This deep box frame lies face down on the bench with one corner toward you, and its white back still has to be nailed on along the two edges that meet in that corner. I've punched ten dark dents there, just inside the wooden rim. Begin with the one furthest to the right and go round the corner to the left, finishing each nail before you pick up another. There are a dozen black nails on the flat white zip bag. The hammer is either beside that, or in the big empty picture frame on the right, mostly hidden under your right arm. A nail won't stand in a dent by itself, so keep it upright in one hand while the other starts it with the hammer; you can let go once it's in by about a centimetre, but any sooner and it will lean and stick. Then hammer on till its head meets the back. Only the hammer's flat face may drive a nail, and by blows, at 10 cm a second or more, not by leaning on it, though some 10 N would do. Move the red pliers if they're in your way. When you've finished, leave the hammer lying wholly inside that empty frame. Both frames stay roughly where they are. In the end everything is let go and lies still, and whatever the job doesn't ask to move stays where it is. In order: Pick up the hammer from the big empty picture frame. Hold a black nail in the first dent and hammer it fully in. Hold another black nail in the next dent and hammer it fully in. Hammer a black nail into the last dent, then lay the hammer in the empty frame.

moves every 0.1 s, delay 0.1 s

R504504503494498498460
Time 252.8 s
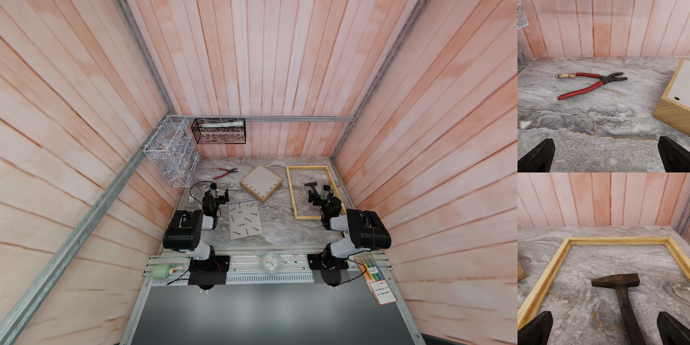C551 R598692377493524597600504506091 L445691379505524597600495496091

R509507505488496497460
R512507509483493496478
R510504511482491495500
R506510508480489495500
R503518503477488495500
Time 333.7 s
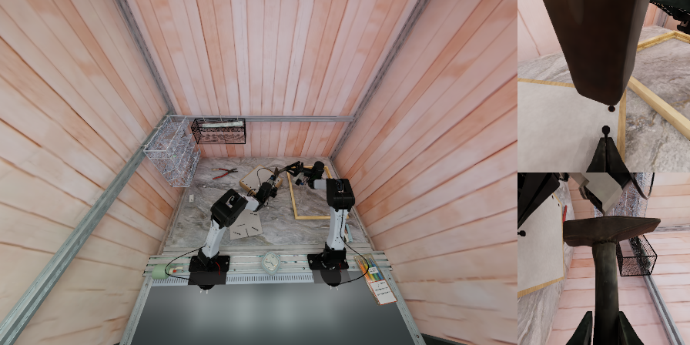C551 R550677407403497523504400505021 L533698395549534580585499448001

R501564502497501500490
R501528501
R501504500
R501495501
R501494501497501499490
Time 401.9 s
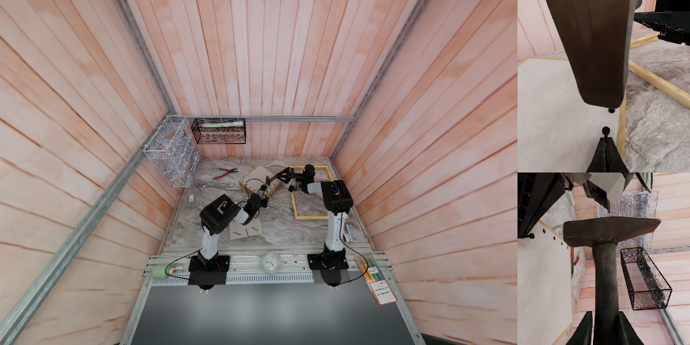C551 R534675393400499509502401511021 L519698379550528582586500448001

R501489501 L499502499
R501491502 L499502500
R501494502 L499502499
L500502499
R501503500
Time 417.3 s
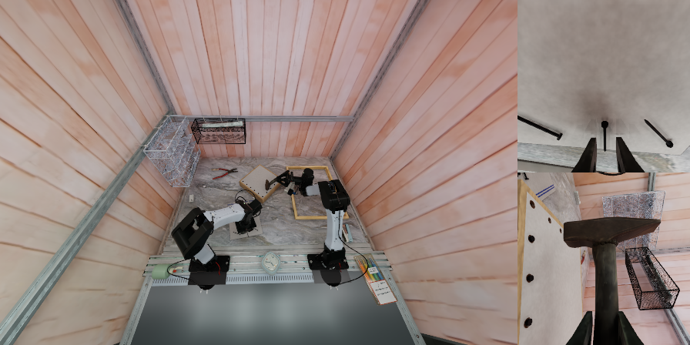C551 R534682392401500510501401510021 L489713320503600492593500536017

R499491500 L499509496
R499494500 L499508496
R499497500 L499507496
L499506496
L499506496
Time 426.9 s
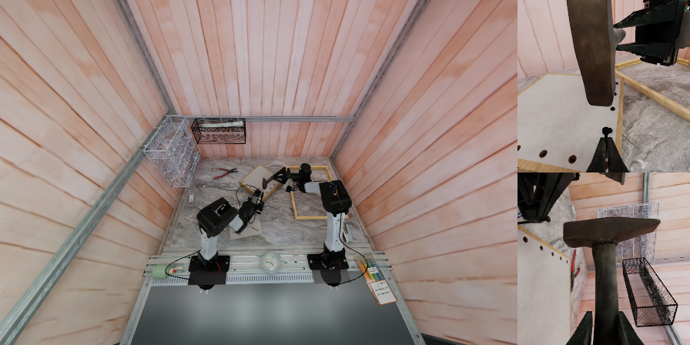C551 R528673389400500502500401512021 L513691371552512585585500448001

R495486487504500501490 L497518499
R496488490503500501490 L497515499
R497490492503500501490 L497511498
R498491493 L497508498
R498491493 L497509498
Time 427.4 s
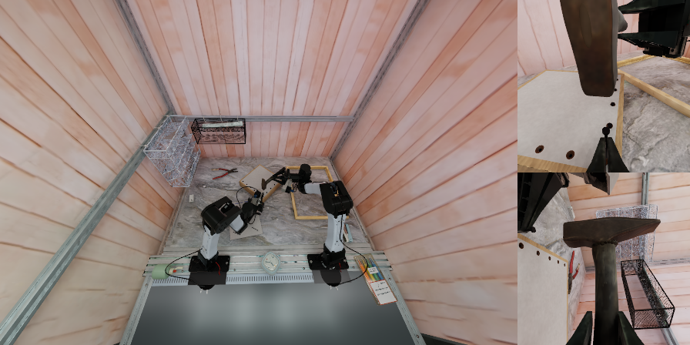C551 R527672387400500503500401511021 L513693371552511585585500448001

R498491493 L497510498
R498491493 L497510498
R498491494 L497511498498500502499
R499493497 L497509498
R500497499 L498506499
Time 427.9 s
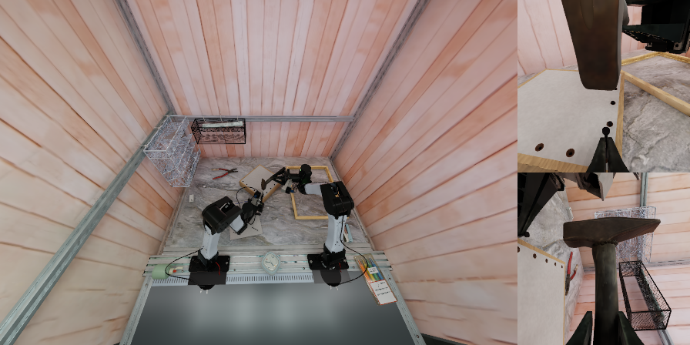C551 R527670386400499502501400509021 L512695371551512585586500448001

L499504499
R500503500 L499503499
R500502501 L499503499
L500503499
L500503499
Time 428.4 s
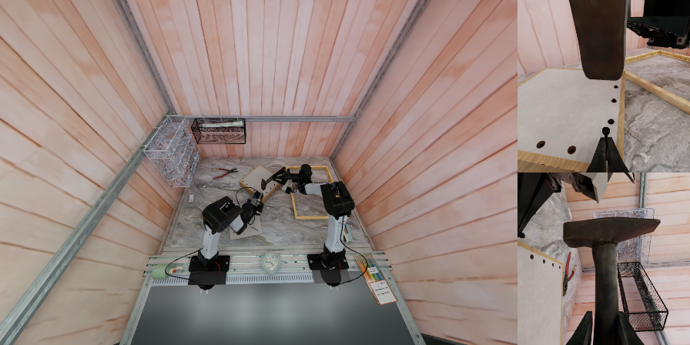C551 R527669386400499502501400509021 L512695371552512585586500448001

L500503499
L500503499
L500503500
L500503500
L500503500
R500516500 L500505499
R500531500 L500506499
R499544500 L499507499
R499558500 L499508499
R499563500496500499490 L499509499
R500559499 L499510499
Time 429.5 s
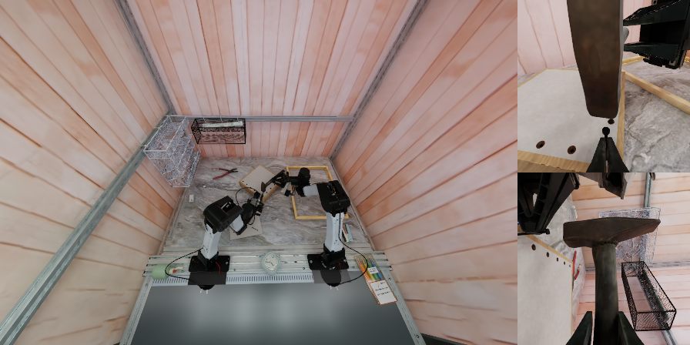C551 R527682386400499503501400510021 L512695371552510585585500448001

R500525499 L499509499
R500507498 L500508499497500502499
R500495499497501498490 L500508499497500502499
R500481499497501498490 L499508499497500502499
R500466499 L499508499497500502499
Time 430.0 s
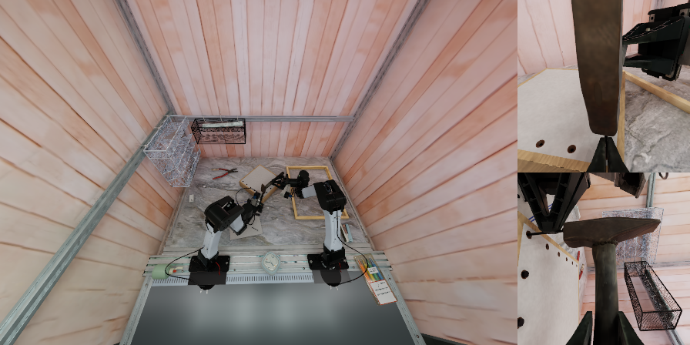C551 R526681386400499503501400509021 L512695371552510585586500448001

R500456498 L500508499497500502499
R500483499 L500508499497500502499
R499514501 L499508499497500502499
R498541503 L499508499497500502499
R498556503 L500508499497500502499
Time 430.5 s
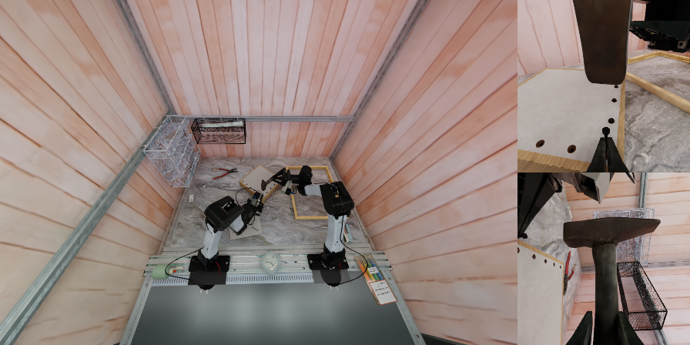C551 R527673385400499503502400508021 L512695371552510585586500448001

R499562502 L500507499497500502499
R499559500 L499507499498500502499
R500525498 L499507499
R500504497 L499503499
R500491498498500498490 L499502499
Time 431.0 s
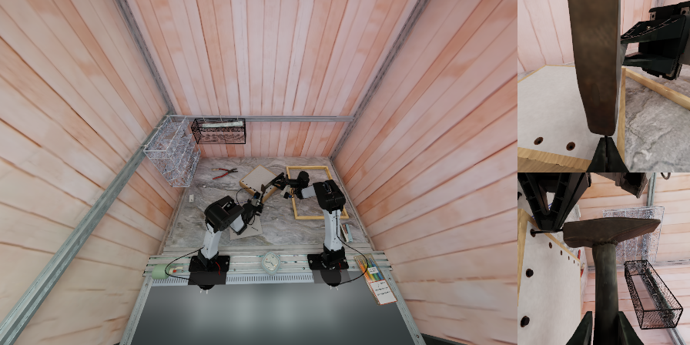C551 R527683386400498503502400508021 L512697371551512585586500448001

R500477498497500498490 L499502499
R500464497 L499502499
R500455497 L499502499
R499483498 L499502499
R499515501
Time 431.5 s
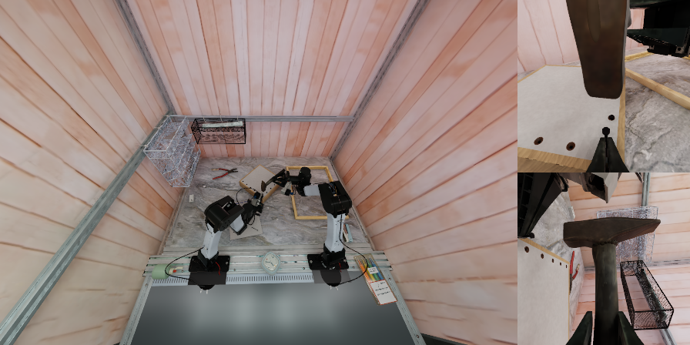C551 R527673385400499503502400509021 L512697371551512585586500448001

R498542503
R498556503
R499562502
R499559499
R500525498
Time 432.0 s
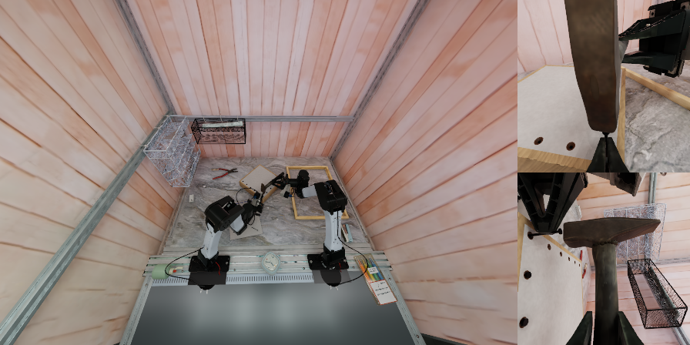C551 R527684386400499504502401511021 L512697371551512585586500448001

R500503497
R500494498 L500498500
R500492498
R500485498
R500480498
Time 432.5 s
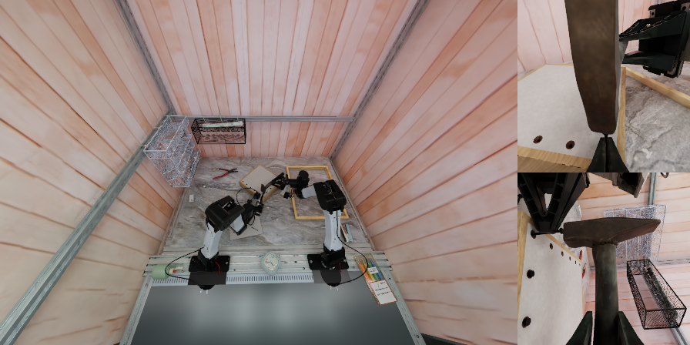C551 R526682386400499503501401510021 L512697371551512585586500448001

R500480498
R500482498
R500486499
R500488499
R499489500
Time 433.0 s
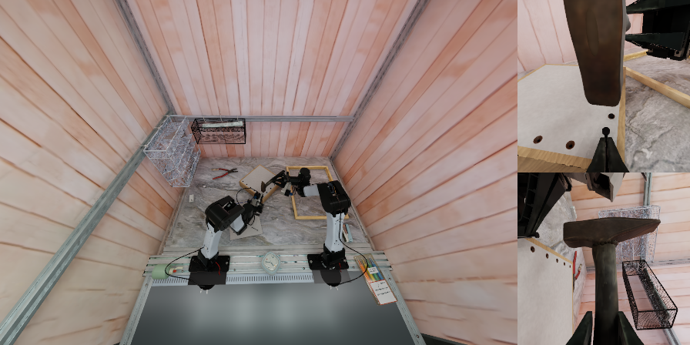C551 R527676385400499503501401511021 L512697371551512585585500448001

R499488500
R499486500
R499486500
R499487500
R499490501503499500490
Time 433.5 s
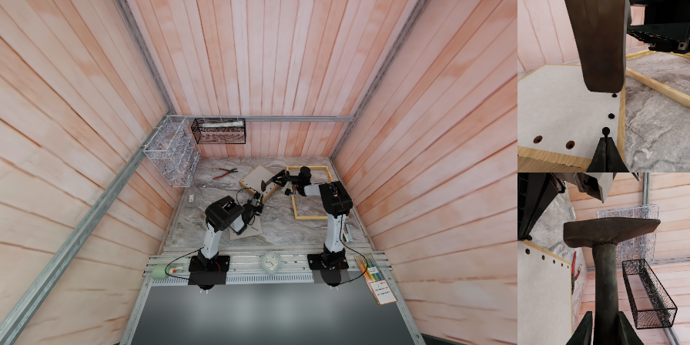C551 R527674385400500504501401512021 L512697371551512585585500448001

R499492501503499500490
R499492501503499500490
R499492501503499500490
R499491501504499500490
R499492501503499501490
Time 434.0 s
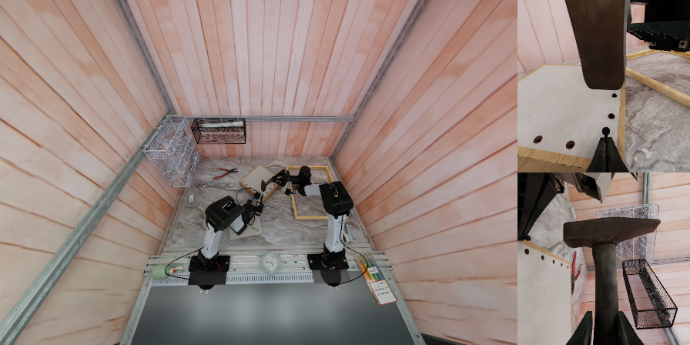C551 R527673386400500504500401512021 L512697371551512585585500448001

R499493500
R499496499
R500498499
R500498499
R500498499
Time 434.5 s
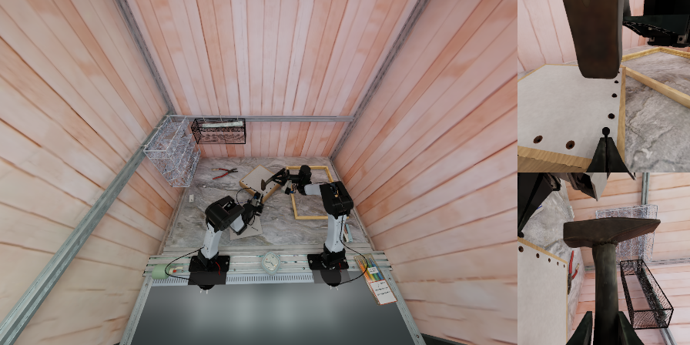C551 R527672386400500504501401510021 L512697371551512585585500448001

hold
hold
hold
hold
hold
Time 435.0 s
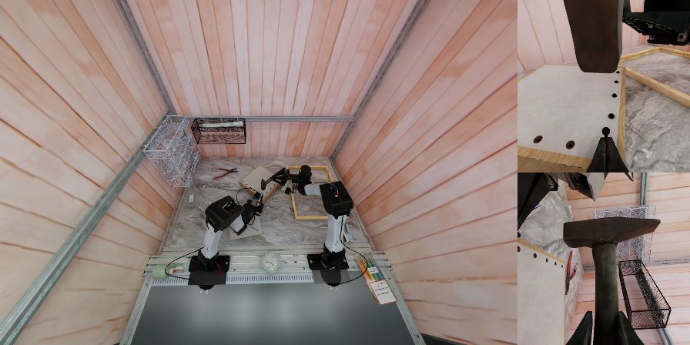C551 R527671386400499504501400510021 L512697371551512585585500448001

hold
R499502498500500499490 L500495500500500499514
R498502497501499499490 L500492500500500499512
R498503496 L500489501500500499509
R498504495500499498490 L504484504
R499520496 L502481499502501498500
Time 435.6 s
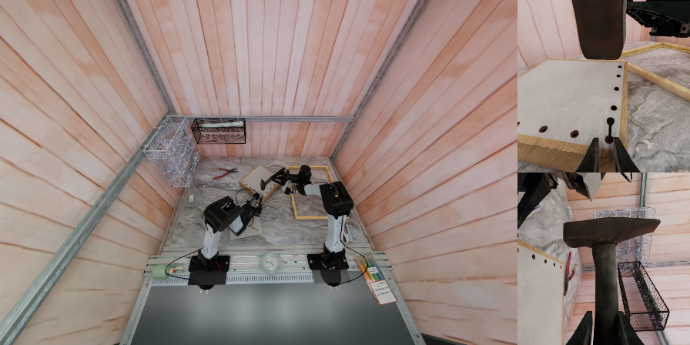C551 R526671385400499503501400508021 L510699369550516585586501449012

R500535497 L500479494503501497500
R500549498 L498476491504501496500
R500563499497500498490 L498472492505501494500
R501573499495500498490 L501461494508501492500
R501573498496500498490 L503451496511501489500
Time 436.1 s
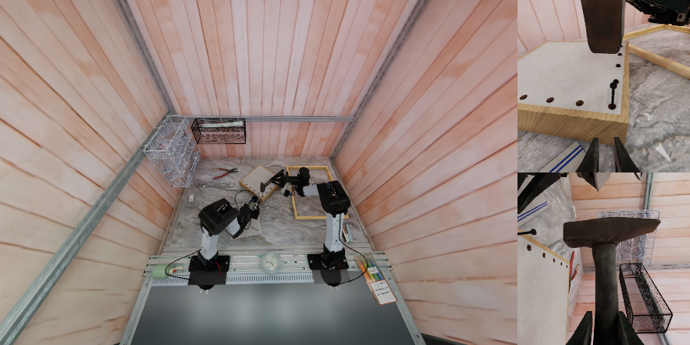C551 R525681385400500502501400506021 L506703364549526583586503449012

R501538496 L504448496510504493500
R502508495 L504450495507506497500
R502498496495501498490 L504452495505508501500
R502483496495501498490 L504459494502510504509
R502470496495501498490 L501470492499510508509
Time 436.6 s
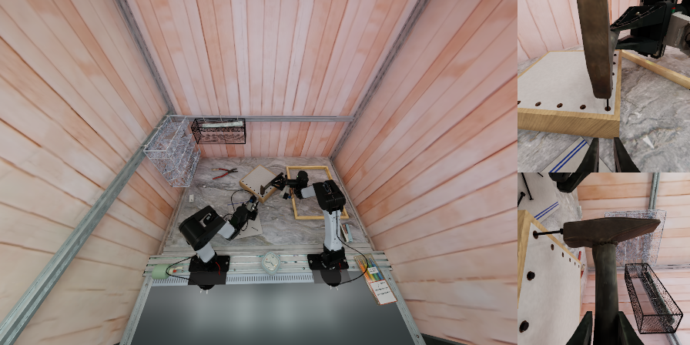C551 R525682385400499502501400505021 L504693359553527580582506444016

R501465497496501498490 L500477491498510509506
R501495498496501498490 L501478492498510508500
R500528501495501498490 L503476495499510507500
R500555503493500498490 L504472497500509505500
R500568503493500498490 L505468499502509504500
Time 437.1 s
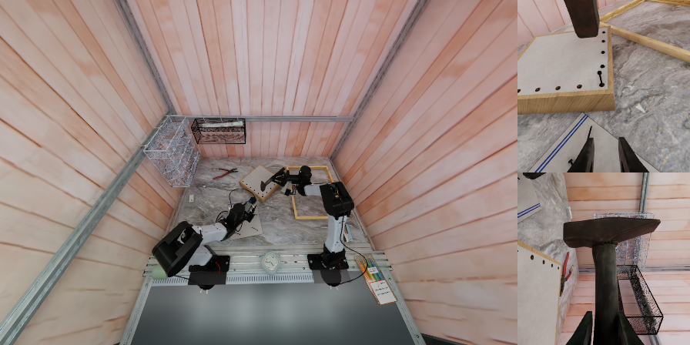C551 R526673384400499502501400503021 L499695352554546571575513435021

R500573501494501498490 L504467499503509503500
R501568499495501498490 L504467499503509503500
R502533498 L504466499503509503500
R502510497497501498490 L505465499503509503500
R502500497494501497490 L504464500504509502500
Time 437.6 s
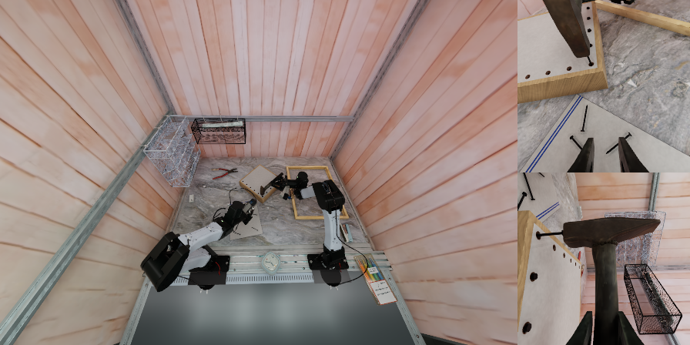C551 R525684385400498502502400504021 L496696347552559561567516427021

R502486497494501497490 L504465500504509502500
R502472497495501498490 L503466499503509503500
R502466498496501498490 L504466500503508502500
R501496499496501498490 L504466501504508502500
R501528501494501498490 L504468501504508502500
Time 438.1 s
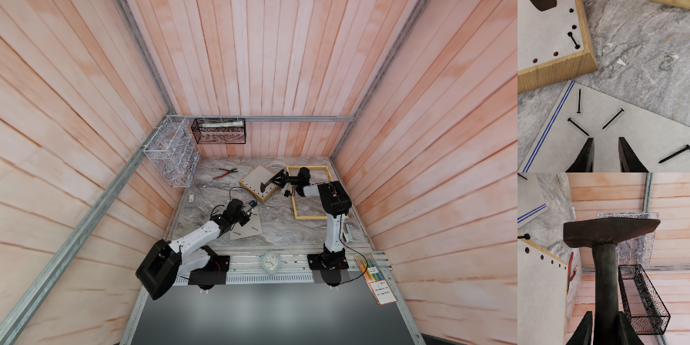C551 R526671384400499502501400503021 L493696342549571551557518420021

R500554503494501498490 L504468501504508502500
R500568503493501498490 L504468501504508502500
R501573502493501498490 L504468502504508502500
R501569500495501498490 L503469502504508502500
R502534498497501499490 L503470502503508502500
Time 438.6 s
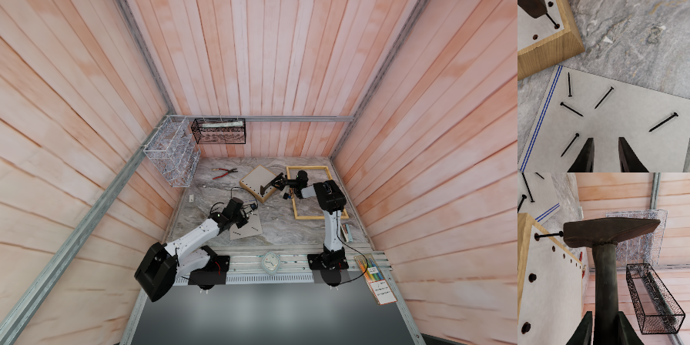C551 R525684385400499502501400506021 L490696337544580542549519415021

R502512498497501498490 L503471501503508502500
R502502497494501497490 L504473502503508501500
R502488497494501497490 L504475502503508502500
R502474497494501498490 L504477501502508502500
R502467498496501498490 L504478502502507502500
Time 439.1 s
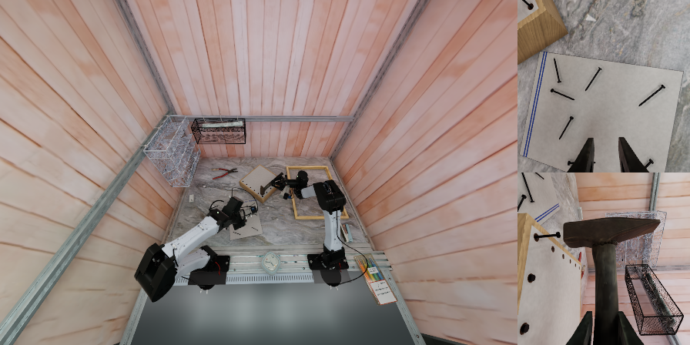C551 R525680385400499502501400504021 L486696332536588532537517409021

R502495499495501498490 L504479503502507503500
R501528501494501498490 L504481503502507503500
R501554502493501498490 L504482504502507504500
R501568503493501498490 L503483504503507504500
R501573501493501498490 L504484504503507505500
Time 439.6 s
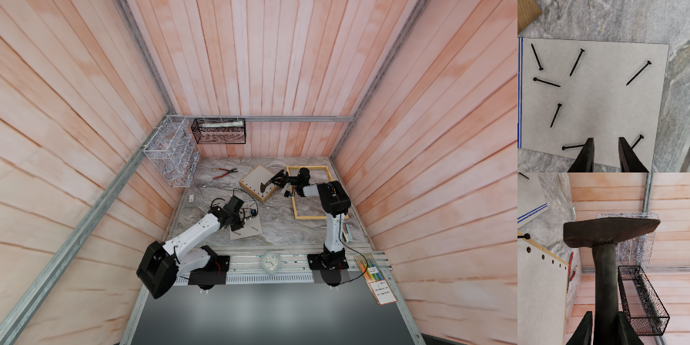C551 R525677384400499502501400503021 L483697328529593522529514405021

R502569500495501498490 L504485503503507505500
R502534499497501499490 L504485504502507505500
R502513498496501498490 L503486504502507505500
R502503498493502497490 L503487505502507504500
R502489498493502497490 L503488504502507505500
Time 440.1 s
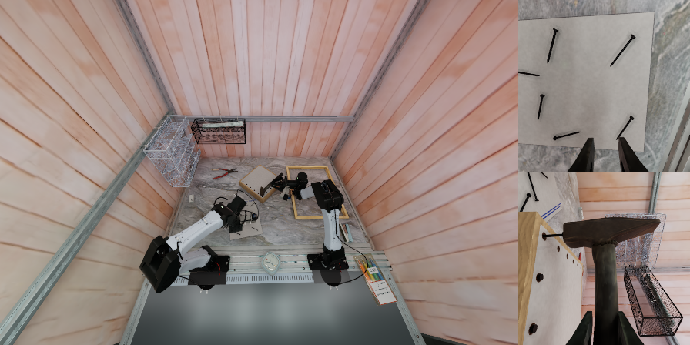C551 R525686385400499501502400503021 L480699323517598512518509402021

R502475498494501497490 L503489503502507505500
R502467499496501498490 L504489504502507505500
R502495500495502498490 L504490504502507505500
R501527501495502498490 L504491505502507505500
R501553503493502497490 L504492505501507505500
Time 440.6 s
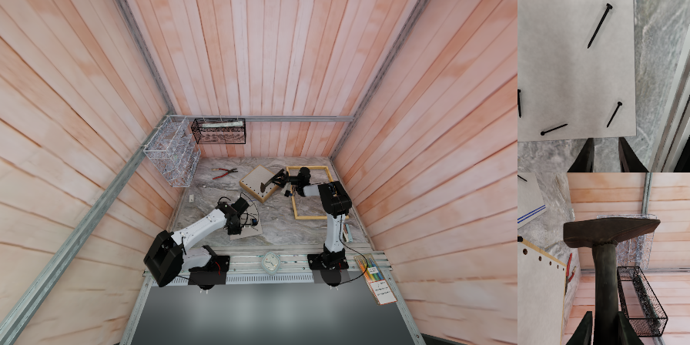C551 R525674384400499501501400502021 L477701320507600506509505401021

R501568503493501497490 L504493505501506505500
R501574502493501498490 L504494505501506505500
R501571501495501498490 L505495504501507505500
R502536500497502499490 L505496505501506504500
R502513499497502498490 L506497506502505504500
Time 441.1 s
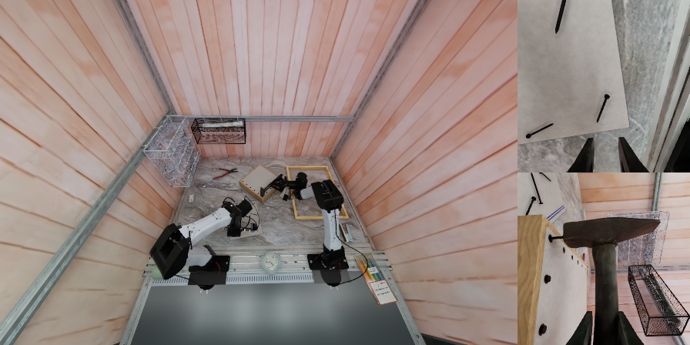C551 R525687384400499500501400503021 L474704316494600498499498400021

R503503499494502497490 L507498507502504502500
R503502499494502497490 L508496508503503501500
R502495499494502497490 L508496509504502499500
R502491499495502498490 L509497509504501497500
R503492499495502498490 L509498509504501497500
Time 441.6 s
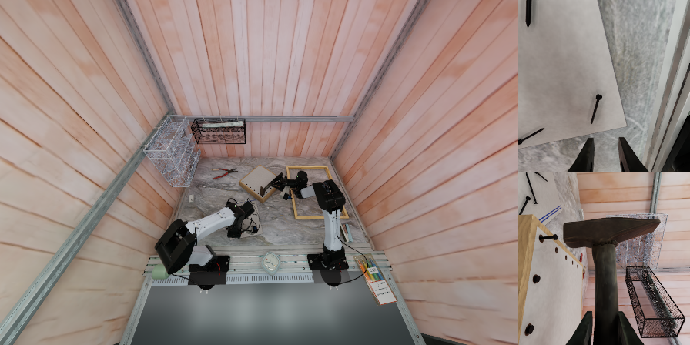C551 R525683384400500500500400504021 L473706315488599497496496400021

R502494499495502498490 L509499509504500496500
R502498500495502498490 L510498510505500496500
R502500500495502498490 L511498511505500496500
R502501500495502498490 L511497511505500496500
R502501501495502498490 L512497511505500496500
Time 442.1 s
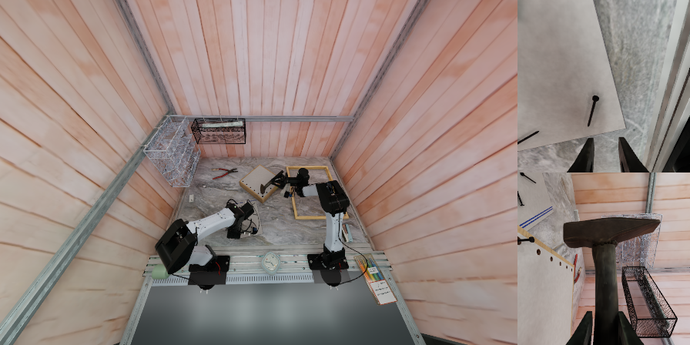C551 R525678384400500500500400505021 L472708315487599496495496400021

R502499501496502498490 L511497510505500496500
R502500501497502498490 L511497510504500496500
R502502502497502498490 L511497510504500496500
R501504502497502499490 L511496511505500496500
R501506502497502499490 L511495511505500495500
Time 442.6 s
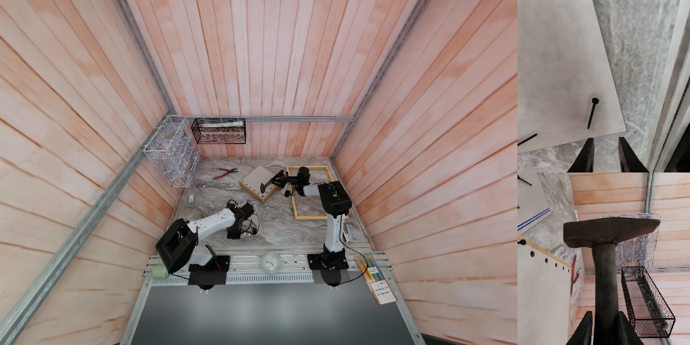C551 R525675384400501500499400506021 L472709314487599496495496400021

R501506503497502499490 L511495511505500495500
R501506502497502499490 L512494511505500495500
R501506502497502499490 L511494510504500496500
R501506502497502499490 L509494509503500496500
R501506501498502499490 L508494507503500497500
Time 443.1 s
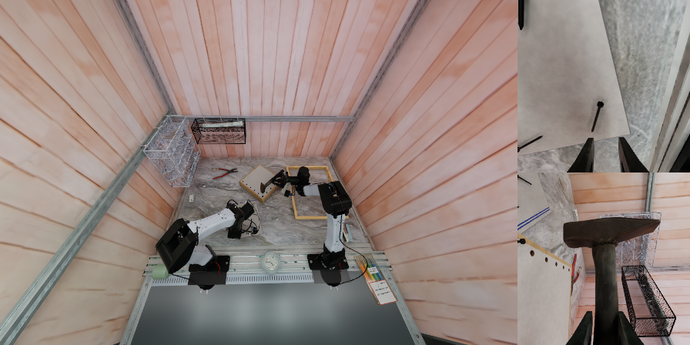C551 R525676384400501501499400507021 L474708316489599499495498400021

R501505500 L505496504
R501504500 L502498501
R501503499
R501502499
R501501498
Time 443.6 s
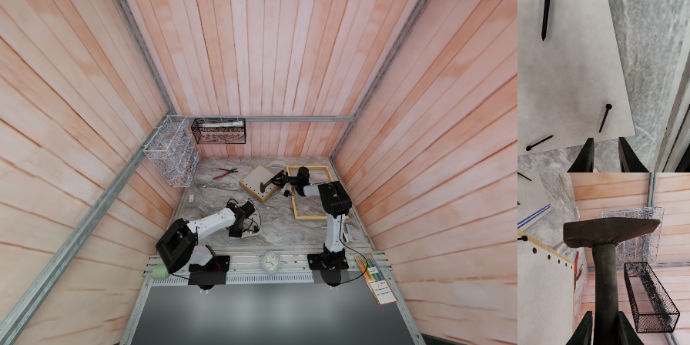C551 R525677385400502503499400509021 L475708317491600500495500400021

hold
hold
hold
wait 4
R501513501500499501490
R501528502
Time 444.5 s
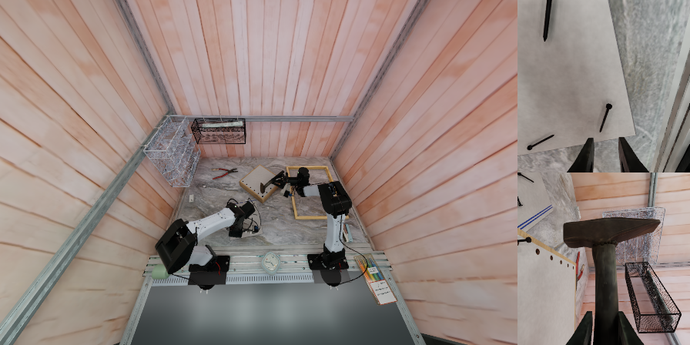C551 R525677384400502503499400508021 L475707317491600501494500400021

R501537502499499502490
R500553501496499501490
R500560500495499501490
R501559499497499500490
R501527498
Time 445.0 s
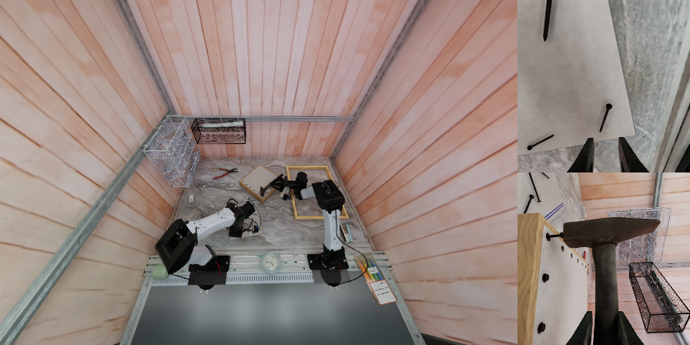C551 R525688385400499503501400507021 L475707317491600501494500400021

R501506498
R501495499495500498490
R501481499495500498490
R501466499496500499490
R500458500
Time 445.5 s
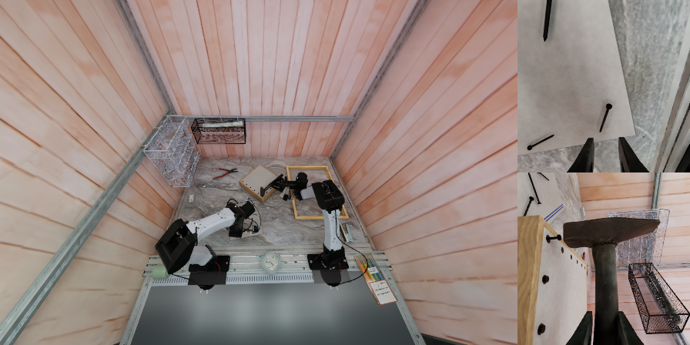C551 R525683384400499502501400507021 L475707317491600501494500400021

R500488500
R500521502495500499490
R500548503494500498490
R499562504494500498490
R500566503495500499490
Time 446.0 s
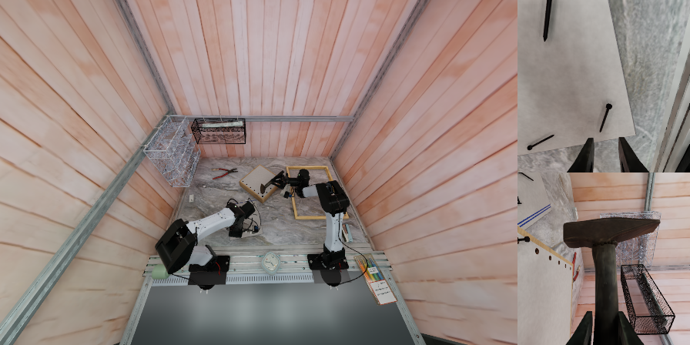C551 R525682384400500502501400507021 L475707317491600501494500400021

R500563501497500499490
R500528501
R501504501
R501493500496500498490
R501479501496501498490
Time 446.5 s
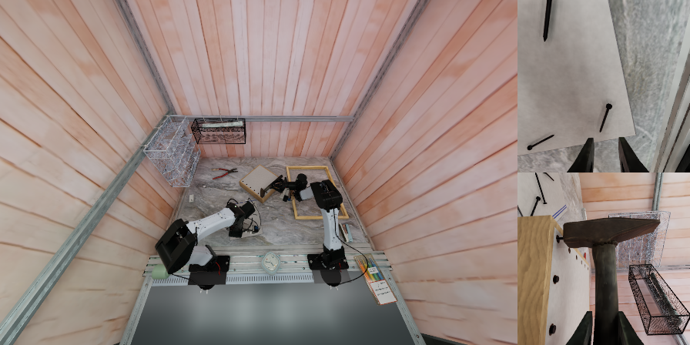C551 R525689384400499501501400506021 L475707317491600501494500400021

R501465501497501499490
R501459501
R501489502497501499490
R500522503495501499490
R500548504494501498490
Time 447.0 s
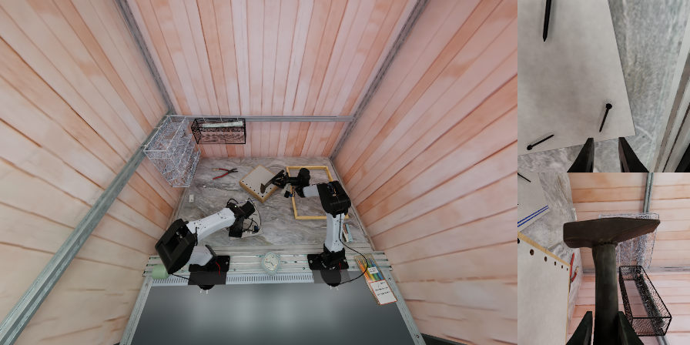C551 R526676384400499501501400503021 L475707317491600500494500400021

R500562504494501498490
R500567503494501499490
R500564502497501499490
R501530502
R501503502
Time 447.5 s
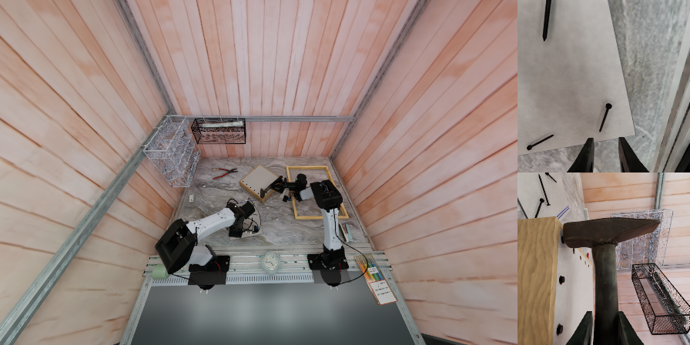C551 R525690384400499501501400506021 L475707317491600500494500400021

R501491501496501498490
R501477501496501498490
R501464501497501499490
R501459502
R501490503497501499490
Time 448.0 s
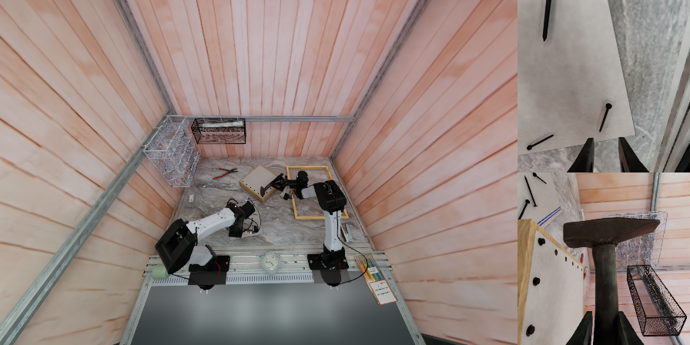C551 R525680384400500501500400505021 L475707317491600500494500400021

R500523504495501499490
R500548505494501498490
R500561505494501498490
R500566504495501499490
R501562504
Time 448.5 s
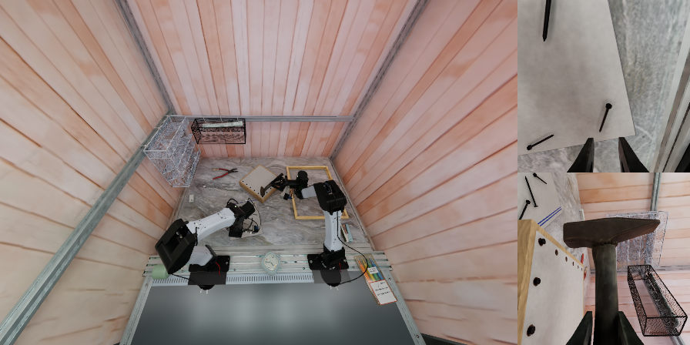C551 R525689384400501501499400509021 L475707317491600500494500400021

R501528503
R501504502
R501493502495502498490
R501479502495502498490
R501465502496502498490
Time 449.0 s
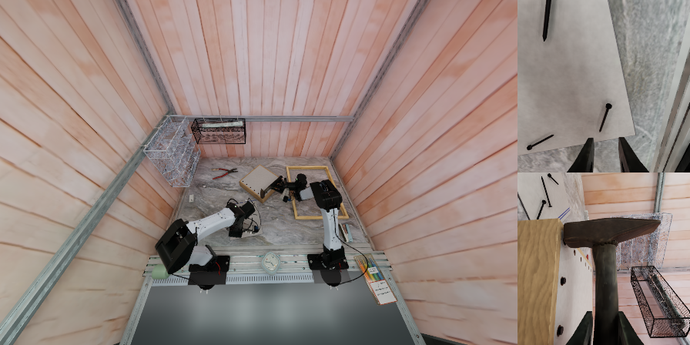C551 R525690383400500500500400507021 L475707317491600500494500400021

R501458503498502499490
R501489503497502499490
R501523505496502499490
R500550506494502498490
R500564506494502498490
